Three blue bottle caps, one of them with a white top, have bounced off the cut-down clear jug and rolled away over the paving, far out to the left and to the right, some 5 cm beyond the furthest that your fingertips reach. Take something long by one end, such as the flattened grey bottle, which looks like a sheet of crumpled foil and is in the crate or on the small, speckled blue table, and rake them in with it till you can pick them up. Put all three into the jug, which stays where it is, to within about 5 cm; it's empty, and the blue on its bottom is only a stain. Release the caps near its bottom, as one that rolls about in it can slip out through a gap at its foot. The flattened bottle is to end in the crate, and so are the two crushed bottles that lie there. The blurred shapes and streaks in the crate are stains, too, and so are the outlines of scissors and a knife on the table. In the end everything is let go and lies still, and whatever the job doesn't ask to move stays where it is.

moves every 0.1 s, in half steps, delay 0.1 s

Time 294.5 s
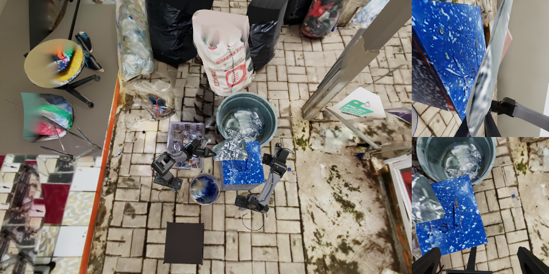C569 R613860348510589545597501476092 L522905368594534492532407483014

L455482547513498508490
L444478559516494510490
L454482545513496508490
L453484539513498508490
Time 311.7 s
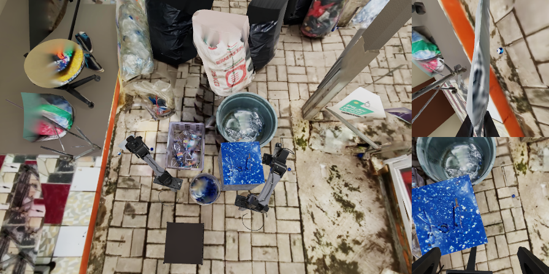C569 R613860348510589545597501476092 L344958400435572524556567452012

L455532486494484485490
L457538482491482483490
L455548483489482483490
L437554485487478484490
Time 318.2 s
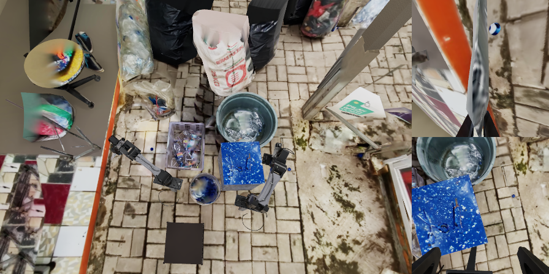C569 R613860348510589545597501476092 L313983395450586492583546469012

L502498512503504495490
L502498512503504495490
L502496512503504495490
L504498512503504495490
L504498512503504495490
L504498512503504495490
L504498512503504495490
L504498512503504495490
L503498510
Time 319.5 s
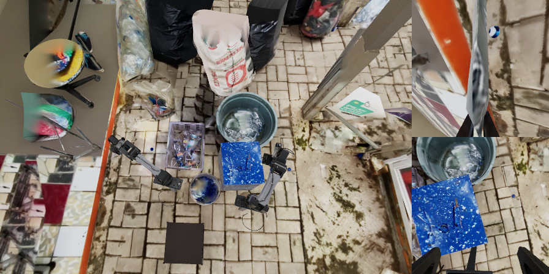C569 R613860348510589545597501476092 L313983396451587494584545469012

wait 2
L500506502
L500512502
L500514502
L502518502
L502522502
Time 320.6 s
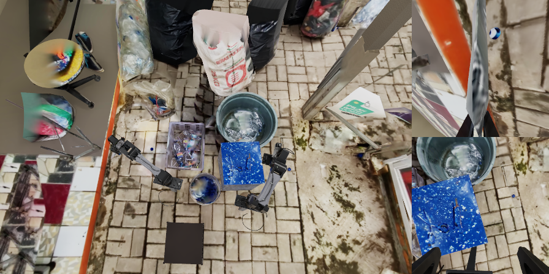C569 R613860348510589545597501476092 L312984396451587495584545469012

hold
L503500504494508503490
L503498508487514508490
L504498512483520511490
L507498517480524513490
L504504512482520513490
L508510511484516513490
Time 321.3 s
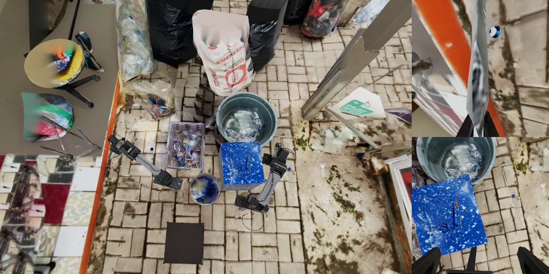C569 R613860348510589545597501476092 L311983397450586494581545461012

L509518509487510510490
L509526503489506508490
L508526499491504505490
L506528501493504505490
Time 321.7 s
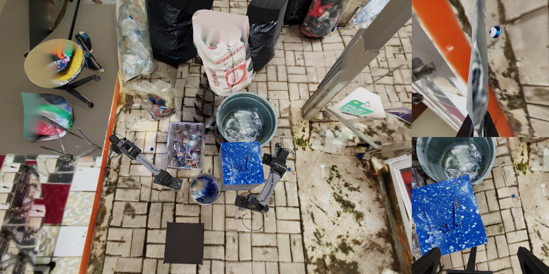C569 R613860348510589545597501476092 L311984398447585494578545456012

L500500500500500500490
hold
hold
L505500505
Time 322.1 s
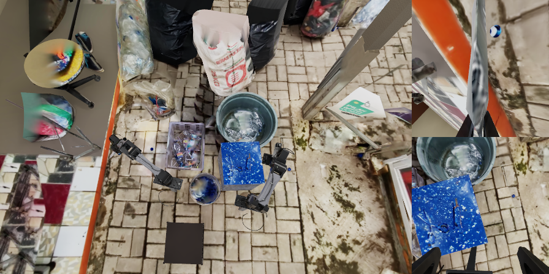C569 R613860348510589545597501476092 L311984398447585494577545455012

L518502497
L532504487
L556506471
L575502458
L567496462
L568488466
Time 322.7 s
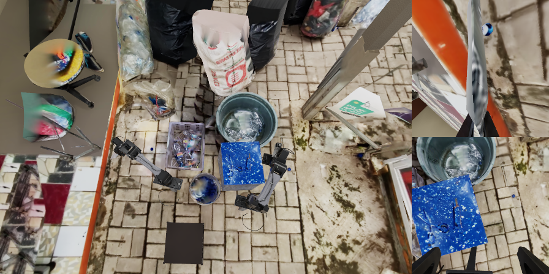C569 R613860348510589545597501476092 L318986393446584494577546457012

L570486467
L563482472
L565480472
L568480467
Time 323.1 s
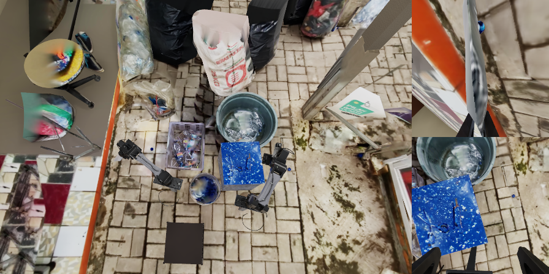C569 R613860348510589545597501476092 L327988387447585494578545456012

L560478471
L562478470
L564478468
L557476473
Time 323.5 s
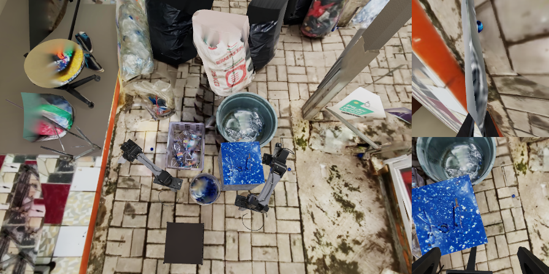C569 R613860348510589545597501476092 L337988381448585494578545456012

L558476471
L562478468
L554476472
L556476469
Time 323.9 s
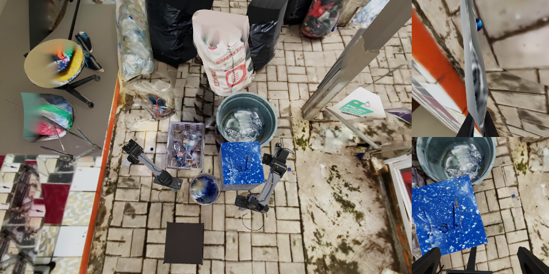C569 R613860348510589545597501476092 L347988375448586494578544455012

L560476467
L550474470
L552474472501500506490
L558476467501500506490
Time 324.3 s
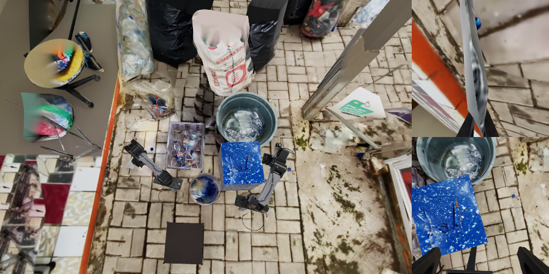C569 R613860348510589545597501476092 L357988370449586494578543455012

L548474472501500508490
L543474475501500506490
L534476481501498508490
L515456492503498508490
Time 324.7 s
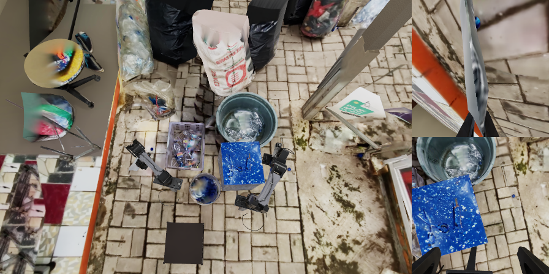C569 R613860348510589545597501476092 L365988365449586494578543454012

L502436500501498508490
L496410517507502503490
L504396530510506500490
L515402530512510496490
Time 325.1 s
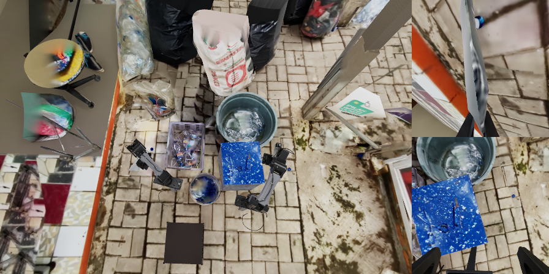C569 R613860348510589545597501476092 L367981364449586494578543454012

L537416531512514488490
L555428530513518482490
L557436528513520480490
L562436535517522477490
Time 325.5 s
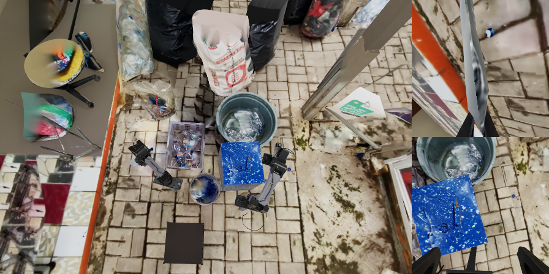C569 R613860348510589545597501476092 L369968370452588504577544453012

L565436539518524475490
L566444535516524475490
L572442536516526475490
L578444535516528473490
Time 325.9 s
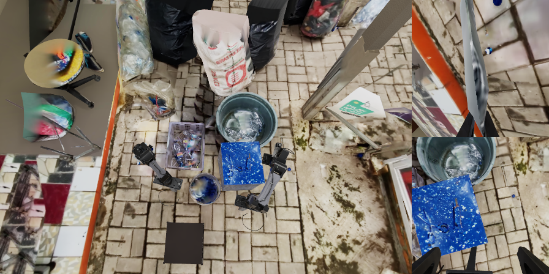C569 R613860348510589545597501476092 L375959377462591517577541451012

L575448531515526476490
R488504514503488504495 L577444531516526473490
R478508528505476507495 L580442532518526471490
R473510534507470507500 L572442532518526475490
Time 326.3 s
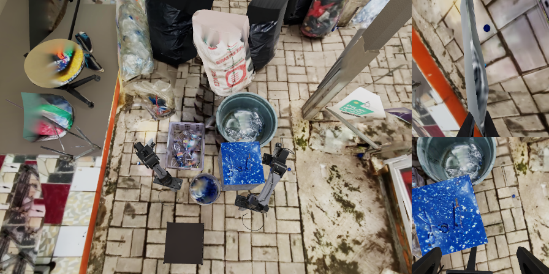C569 R613860348510589545597501476090 L383953381473593526576537446012

R468516543509464509494 L574436537520528475490
R463520550510458511494 L575432541522528474490
R463518548510460511500 L571434540521526477490
R461516550512458510494 L576432537520526475490
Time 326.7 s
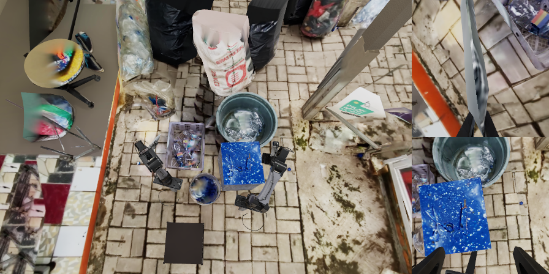C569 R609861352499587549599506491082 L393945385491593535575530440011

R459516551512456510494 L582432534520528473490
R461516548512458510500 L579434530520526475490
R459518551512456512494 L583432528520528473490
R455520549512454512494 L587430527522528470490
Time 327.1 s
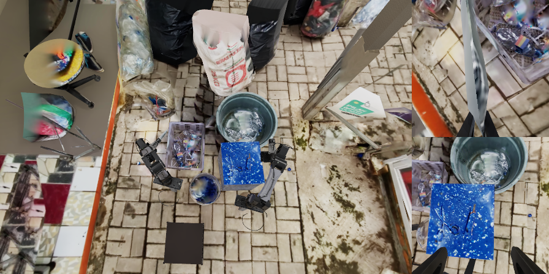C569 R605863358487585551599511508075 L403939390506591542572525435011

R456518545514458512500 L582432524520526473490
R454518545514456512494 L586430523520528473490
R452518544514456512494 L590428521520528471490
R454518543514458512500 L586430519520526471490
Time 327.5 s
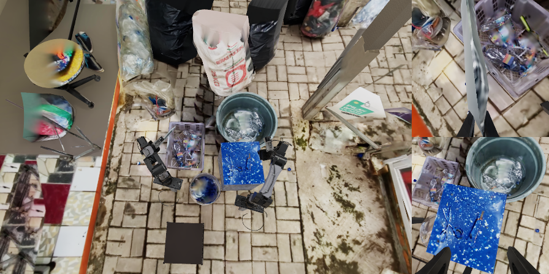C569 R600866364474582551595514526067 L413932393523586545567520429011

R452520542514458514494 L590428517520526471490
R452520542514456514494 L591426515520528469490
R453520539514458514500 L587428513520526471490
R451522540514458514500 L589424511520526469490
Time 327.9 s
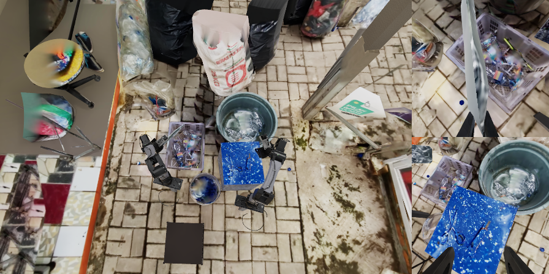C569 R595869369461578549588517544060 L424926395539580546561515422011

R447520538517456516500 L592424508519528467490
R449518534516458514500 L588426507518526469490
R447522534517458516500 L590424505517526467490
R445522535519456517500 L593422502515526465490
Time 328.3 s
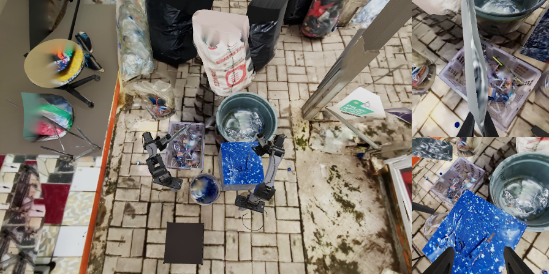C569 R590872375449573545578518560060 L435920397554571544552512416011

R450520532517460516500 L585426501515524467490
R446522532517458518500 L587424501515526465490
R442522533519458517500 L589424499515528463490
R446514528519462517500 L580430496513526468490
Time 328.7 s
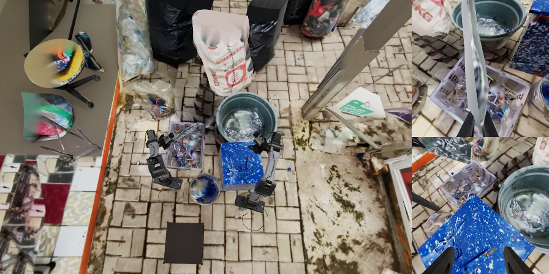C569 R584877379438568539565518573060 L446914398568562539543509410011

R444512531521460517500 L584434495511528466490
R440512533523458519500 L590438492509530464490
R448510530521462517500 L580446494507528469490
R441516527521462519500 L582454494507530467490
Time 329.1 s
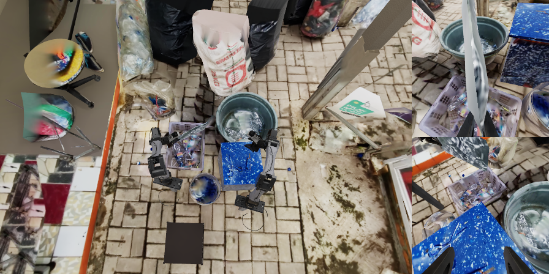C569 R577881384428562531550516585060 L458907397580551530532507405011

R437518528523460521500 L586456495507532467490
R445512523519466519500 L576460497508528471490
R441516523521464521500 L578466496510530472490
R442516521521466521500 L577474499510530474490
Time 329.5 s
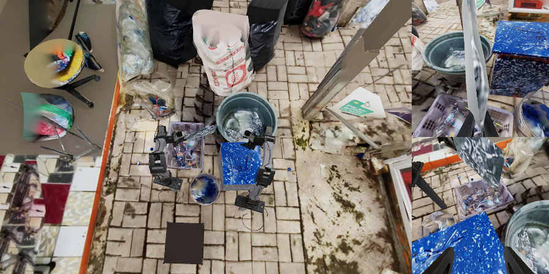C569 R569886388421556523534510593060 L469906396589542518519502402011

R442514519519466521500 L577480499511532476490
R446514514515470520500 L570484497509530478490
R455510509511476519500 L556482498509524480490
R462506502507480517500 L546482497509520482490
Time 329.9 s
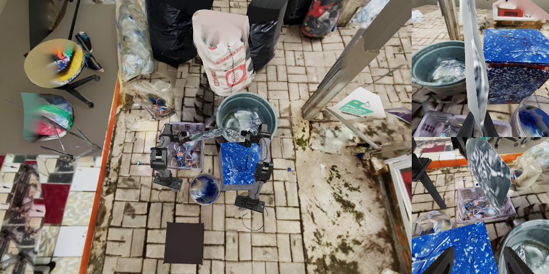C569 R563890392415551516519501598060 L479908396593536505505501400011

R465504497502484516500 L540482496510518484490
R469504495498486516500 L534480497508516485490
R471504492496488517500 L530480497508514485490
R473504494496488515500 L530480496508512487490
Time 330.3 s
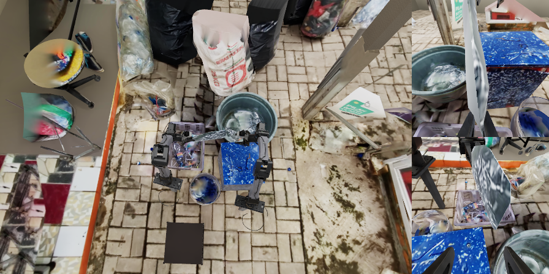C569 R560892394413548513512495599060 L484909397594533499498501400011

R475506494494488515500 L529482494506512487490
R475504494494490515500 L527482494506512487490
R476504491492490515500 L523484494504512487490
R478502489490494514500 L517480495504510489490
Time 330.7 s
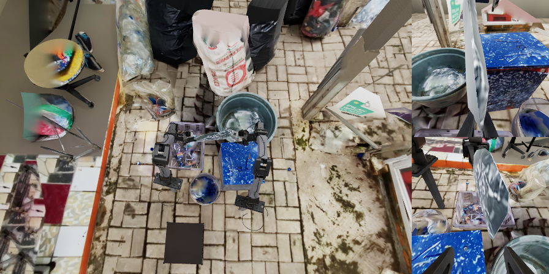C569 R558893395412547511508492599060 L487910396595531496495502400011

R482500489490494512500 L516476496506508489490
R484498488490496512500 L513474492506508489490
R484498488490496512500 L511476490506508489490
R484500488488498512500 L511478490506506489490
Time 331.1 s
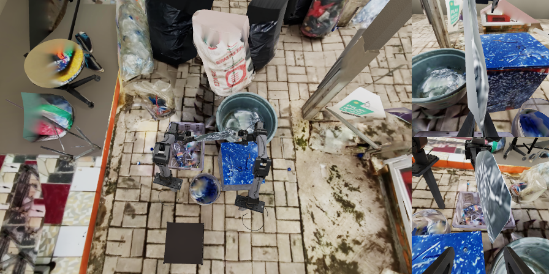C569 R557893395412546510507492599060 L488910397595531495494502400011

R484500488488498512500 L511478492505506491490
R484500488488498512500 L511478490505506491490
R484500488488498512500 L510478488505506491490
R484500488488498512500 L510480488503506491490
